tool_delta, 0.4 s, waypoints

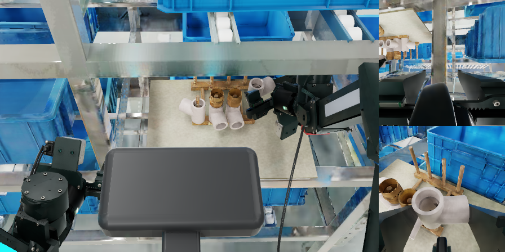R 161 715 573, -42 57 70, 86 0 51, 62. L -191 666 356, 14 43 89, -99 0 16, 64. Camera 799, 0 83 55, 100 0 0

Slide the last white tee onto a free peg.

R487500509500500500488 L500500500500500500499
